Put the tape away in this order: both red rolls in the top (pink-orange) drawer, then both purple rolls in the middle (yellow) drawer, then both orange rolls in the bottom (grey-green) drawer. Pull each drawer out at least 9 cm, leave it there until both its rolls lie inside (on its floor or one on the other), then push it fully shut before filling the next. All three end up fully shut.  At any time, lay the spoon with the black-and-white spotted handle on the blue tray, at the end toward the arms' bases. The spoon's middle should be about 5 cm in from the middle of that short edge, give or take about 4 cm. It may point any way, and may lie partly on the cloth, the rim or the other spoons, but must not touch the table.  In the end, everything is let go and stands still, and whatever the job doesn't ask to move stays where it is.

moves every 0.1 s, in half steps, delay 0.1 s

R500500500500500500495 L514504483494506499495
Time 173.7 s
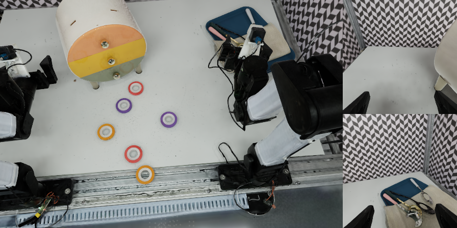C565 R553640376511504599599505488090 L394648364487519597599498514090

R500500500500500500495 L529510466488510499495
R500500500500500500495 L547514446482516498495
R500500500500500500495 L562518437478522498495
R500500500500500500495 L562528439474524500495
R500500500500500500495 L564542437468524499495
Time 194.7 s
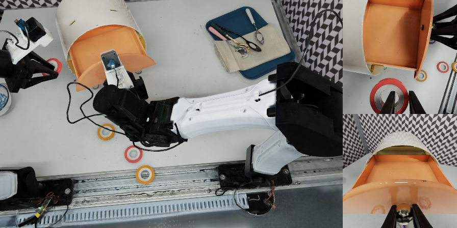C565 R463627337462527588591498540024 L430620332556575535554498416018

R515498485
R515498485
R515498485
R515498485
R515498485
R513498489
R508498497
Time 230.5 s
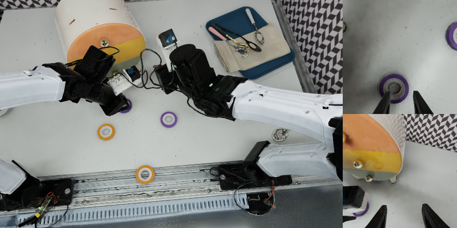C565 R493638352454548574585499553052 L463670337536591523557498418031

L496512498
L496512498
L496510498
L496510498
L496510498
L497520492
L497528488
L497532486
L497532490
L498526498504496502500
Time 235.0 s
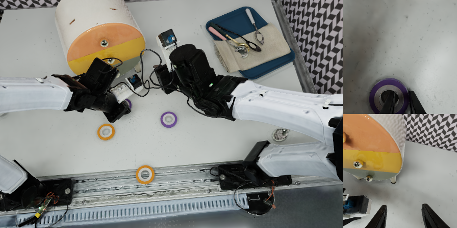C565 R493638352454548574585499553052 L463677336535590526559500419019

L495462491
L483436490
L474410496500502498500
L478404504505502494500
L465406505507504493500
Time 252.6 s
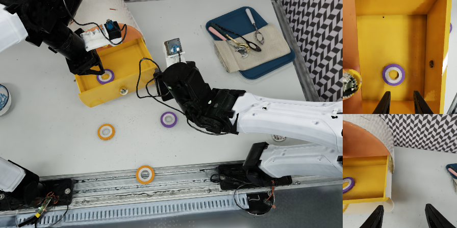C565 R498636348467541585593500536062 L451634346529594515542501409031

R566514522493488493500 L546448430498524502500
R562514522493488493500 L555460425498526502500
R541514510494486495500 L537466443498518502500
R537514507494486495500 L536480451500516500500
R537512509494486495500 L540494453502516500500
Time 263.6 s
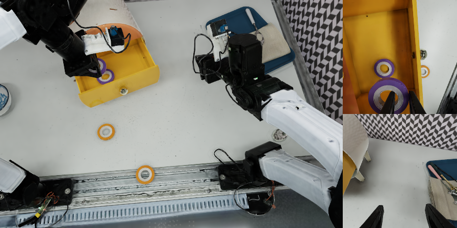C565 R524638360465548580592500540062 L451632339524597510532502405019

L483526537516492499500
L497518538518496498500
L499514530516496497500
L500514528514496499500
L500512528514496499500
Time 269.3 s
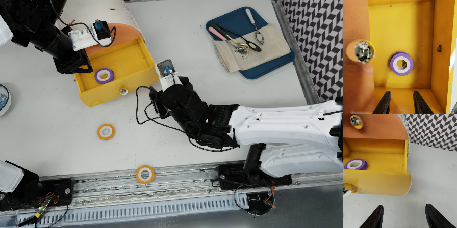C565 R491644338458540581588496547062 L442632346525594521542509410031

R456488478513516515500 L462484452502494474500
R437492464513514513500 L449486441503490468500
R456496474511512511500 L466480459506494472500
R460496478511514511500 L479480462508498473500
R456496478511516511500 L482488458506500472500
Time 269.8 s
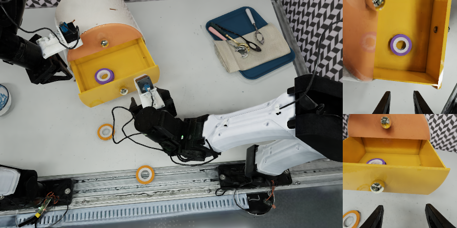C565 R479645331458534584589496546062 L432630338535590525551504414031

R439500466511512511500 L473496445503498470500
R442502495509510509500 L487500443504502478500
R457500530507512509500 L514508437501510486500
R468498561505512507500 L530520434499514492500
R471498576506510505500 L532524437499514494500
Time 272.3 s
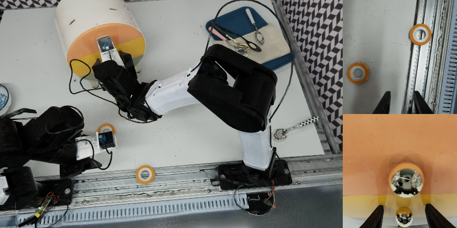C565 R453643361460526588591500541062 L453658287540591508522499402031

R500522504 L567512490504500500500
R500522504 L577506489504502500500
R500520502 L594502480504506500500
R500512502 L581494487504504496500
L577494491505502494500
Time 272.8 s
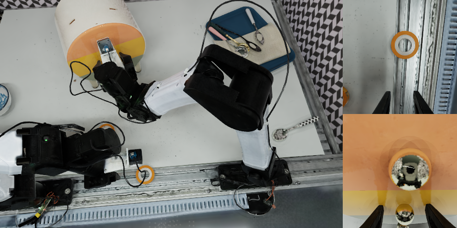C565 R453646362461527588591499541062 L464665281531595503515498401031

L569496492502502496500
R500496500 L567502490502504500500
R500496500 L561500491502504500500
R500496500 L551496492502504498500
R500496500 L539494495
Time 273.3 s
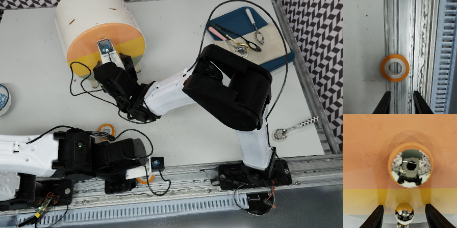C565 R453646362461528588591498541062 L475667279528596502511499401031

L528500497
R500496500 L520504500502500498500
L518508500
L518508500
L520508500
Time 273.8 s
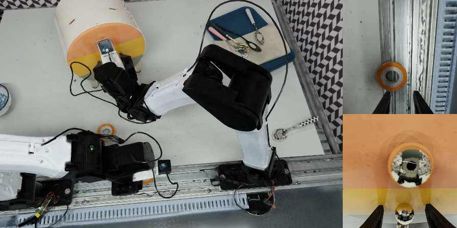C565 R453646362461528588591498541062 L478669278527596501510499401031

L518508500
L514506501
L510502501
L506502501
hold
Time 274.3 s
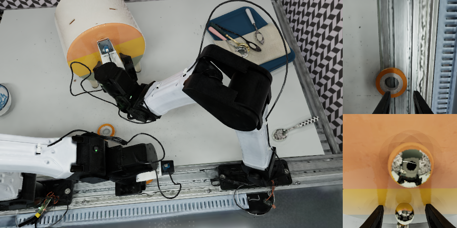C565 R453646362461528588591498541062 L480671278528596502510499401031

hold
hold
hold
hold
hold
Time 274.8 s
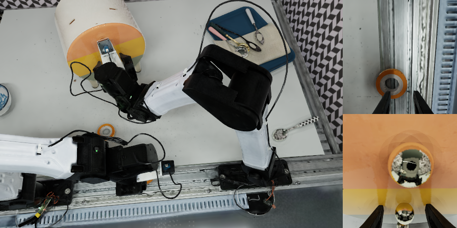C565 R453646362461528588591498541062 L480671278529596502510499401031

hold
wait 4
R510498479500500500495 L498508498
R522498458500500500495 L498516498
R531522443500500500495 L498522498
R536544431498500500495 L502522500
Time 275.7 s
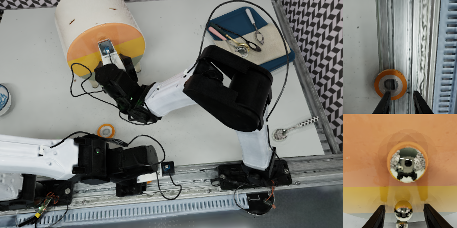C565 R454646360462527588591498540057 L480672278528596502510500401031

R527540446498500502495 L504512500
R519554470 L508510501
R513568487 L506512501
R511578491 L504512500
R508588499495500493500 L502514500
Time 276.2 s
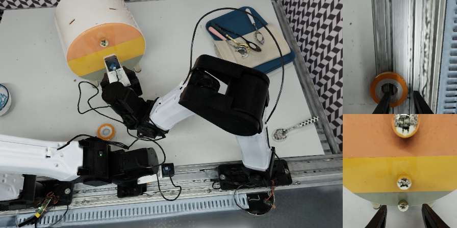C565 R456652353461524589591500540052 L480676278528596502510499401031

R503570508496498496500 L504510500
R501554514 L506510501
R494538520 L504506500
R490526521 L504502500
R484518517496494498500
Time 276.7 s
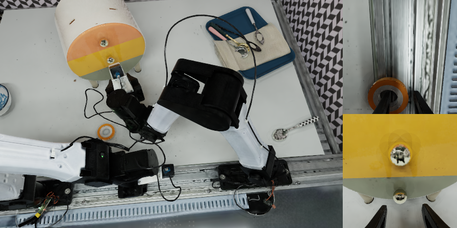C565 R456662356463525589592499539052 L480678278529596503510500401031

R487522509494494495500
R490530505495492493500
R493536505493492489500
R493536507493492489500
R493534507493492489500
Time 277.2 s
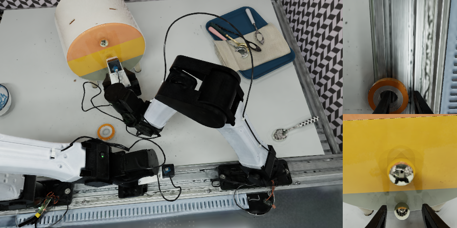C565 R454661360462523590592502538052 L480678278529596503510500401031

R494534501493492489500
R499538494493492487500
R501542490491492487500
R501540490491494487500
R501540490491494487500
R501540490491494487500
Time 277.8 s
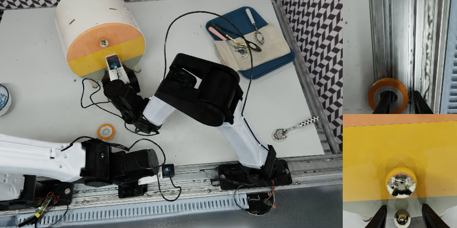C565 R453660362462522590592502538052 L480678278529596503510500401031

R501540490493494487500
R503538490493494489500
R503538490493494489500
R503536492493494489500
R503536490493494489500
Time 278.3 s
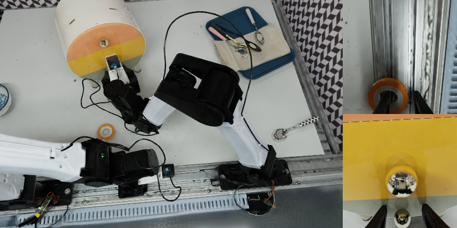C565 R453660362462523590592502539052 L480678278529596503510500401031

R503536490493494489500
R501536490493494489500
R503536490493494489500
R503536490493494489500
R503536490493494489500
R503536490493494489500
R503536490493494489500
R503534492493494489500
R505528492495496491500
R505520494497498494500
R505516494496498496500
R506514497496498496500
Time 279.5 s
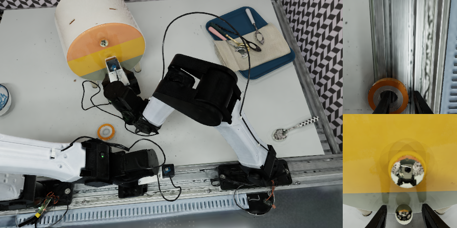C565 R453663361461525589591500540052 L480678278529596503510500401031

R506514497
R506512497
R506512497
R506512497
R506512497498500496495 L500502500500500502495
R506510497498500496495 L500502500500500500495
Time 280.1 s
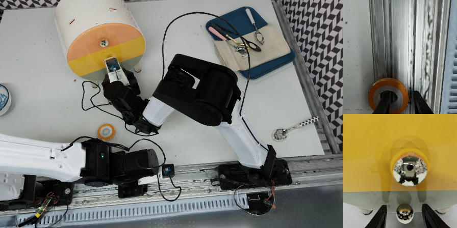C565 R453663361460526588591500541051 L480678278529596503510500401030

R506512497498500496495 L500502498500502500495
R506510497498500496495 L500502498498502500495
R506510497498500496495 L500502496498502502495
R508510499498500496495 L498502496498502502495
R508510499498500496495 L498502496498502502495
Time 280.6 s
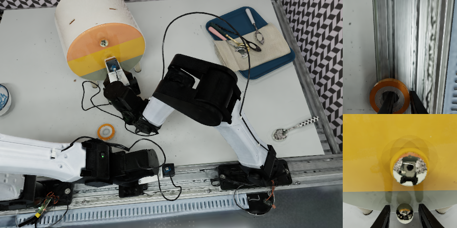C565 R453663361460526588591500541042 L481678278529596504511501401021

R506510497498500496495 L496502496498502502495
R506510497498500496495 L496502498498500502495
R506510497498500496495 L496502498498500502495
R508510497498500496495 L496502498498500502495
R508510497498500496495 L496502498498500502508
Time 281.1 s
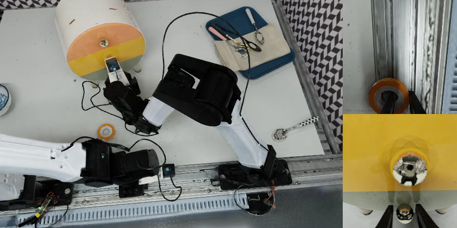C565 R453664361460526588591500541033 L481678278529596504510501401019

R506510499498500496495 L496502498
R506508499498500496495 L496502498
R504508498498500498495 L496502498
R504508498498500498495 L496502498
R504506498498500498495 L496502498
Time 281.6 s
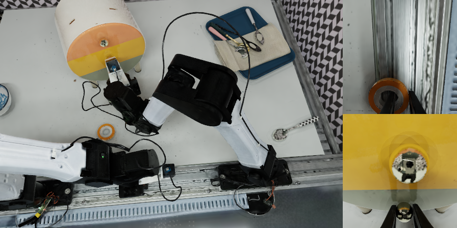C565 R453664361461526588591499541025 L481678278529596504510501401019

R504506496498500498495 L496502498
R504506496498500498495 L496502498
R504506498498500498495 L496502498
R504506498498500498508 L496478498
R504506498 L496454498
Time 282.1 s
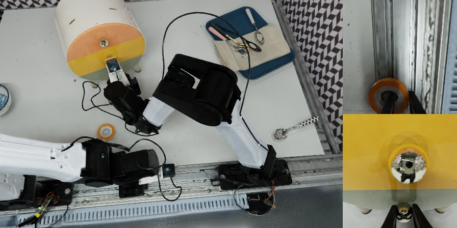C565 R453664361461526588591499541024 L481678278529596504510501401019

R504506496 L476432498500502498500
R504506496 L462412499501502488500
R504506496 L458410498503502484500
R504506498 L440426501503500484500
R504506498 L423448503503498490500
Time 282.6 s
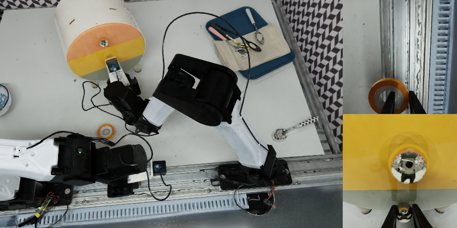C565 R453664361461526588591499541024 L476666277534594503510499401019

R504506498 L413454506503498490500
R504506496 L435460510503498492500
R504506496 L438460517503496492500
R504506496 L434462520502494496500
R504506498 L419458525503492494500
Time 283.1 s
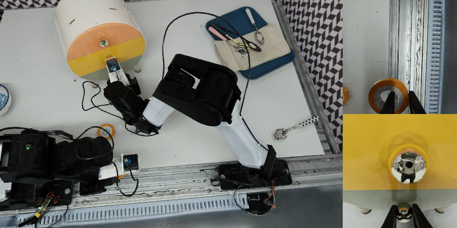C565 R453664361461526588591499541024 L463658278540592505514499401019

R504506498 L436464518505496494500
R509506487 L434468522502494498500
R514506475 L431472528502492502500
R519506468 L424464537502486502500
R519506472 L446462525504494498500
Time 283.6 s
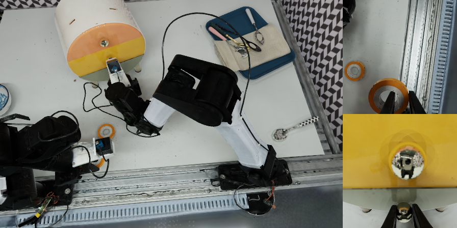C565 R454664360460526588591500542024 L450653285540591509525498403019

R521506466 L455456532505496494500
R524506458 L456458544504496496500
R529506446 L448460562504490496500
R524506458 L466464541506500497500
R524506458 L474468542507506495500
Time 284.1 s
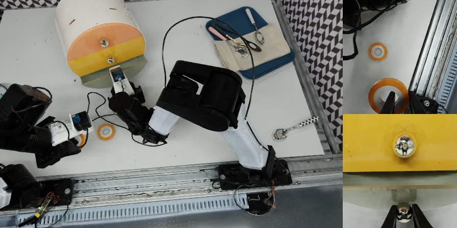C565 R457664353460526588591500542024 L438648295538591515541498409019

R522504456 L479470550509506495500
R527504448 L471470574509498495500
R522504458 L483470559510502495500
R522504458 L488472563513504493500
R522504456 L491472574515502493500
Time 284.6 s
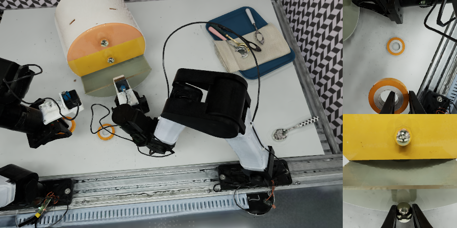C565 R460664345460526588591499542024 L432648305535593513547494412019

R525504448 L486472593517496493500
R520504460 L493470580519500494500
R517502467 L495474576519500494500
R512502475 L498472570521500494500
R512502475 L496472572518498496500
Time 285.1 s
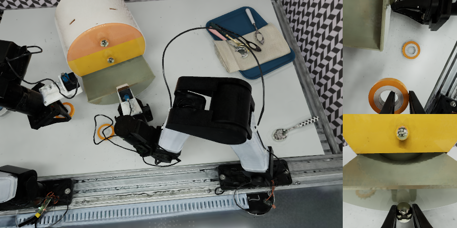C565 R463664338461526588591499541024 L429648317535593513551493414019

R512502477 L496474568516498495500
R510502479 L497474558516498495500
R510502483 L498472546516500495500
R507502489 L501472538516500497500
R505502490 L501472536514502497500
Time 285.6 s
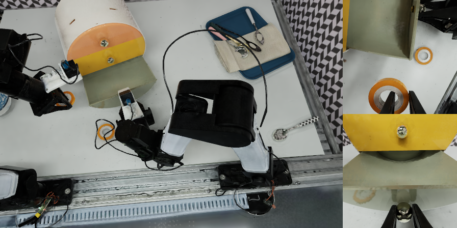C565 R465664336461526588591499541024 L428649325535592516553494416019

R505502492 L499474538514500497500
R505502490 L499476538512500497500
R505502492 L497474536514500497500
R505502492 L497474536514500497500
R505502490 L497474530514500497500
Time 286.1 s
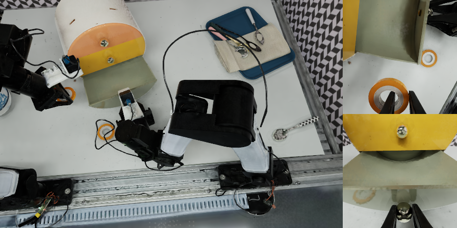C565 R465664336461526588591499541024 L427649329535592516554494416019

R505502490 L500474526514500497500
R505502492 L500472520512502497500
R505502492 L500472520512502497500
R505502492 L500472518512502497500
R505502492 L501474516512502497500
